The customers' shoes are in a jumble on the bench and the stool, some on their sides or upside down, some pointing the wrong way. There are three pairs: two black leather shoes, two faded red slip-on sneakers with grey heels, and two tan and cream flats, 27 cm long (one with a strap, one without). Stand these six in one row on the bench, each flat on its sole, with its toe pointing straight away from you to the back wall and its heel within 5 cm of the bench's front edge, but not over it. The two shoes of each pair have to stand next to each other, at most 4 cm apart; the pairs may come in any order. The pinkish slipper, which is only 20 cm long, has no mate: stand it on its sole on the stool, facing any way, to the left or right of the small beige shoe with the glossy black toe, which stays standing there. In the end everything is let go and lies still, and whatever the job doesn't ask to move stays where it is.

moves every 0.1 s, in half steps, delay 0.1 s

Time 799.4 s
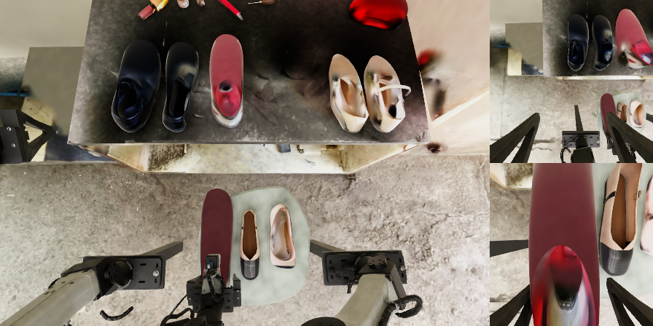C577 R481681206500593537600498506094 L415584281498589546600502500094

R485508495495496504460
R488506495497498503460
R493504495497498503476
R495502497498498501477
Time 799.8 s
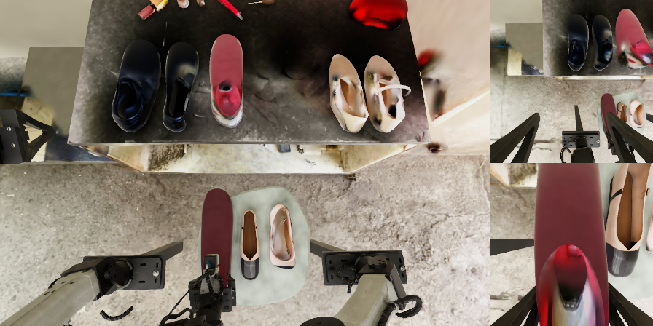C577 R480682206498593537600500507075 L415584281498589546600502500094

R495502497498498501478
R495502497498498501478
R495486497
R495468497
R493446495497500503490
R495422494
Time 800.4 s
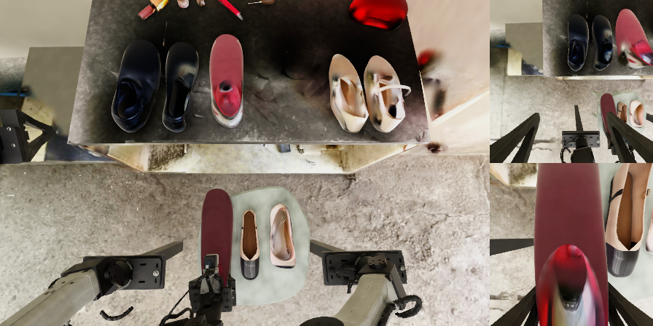C577 R480682206498593537600500507075 L415584281498589546600502500094

R498414507507502499490
R503408519518504500490
R506406534531506499490
R511408549540506500490
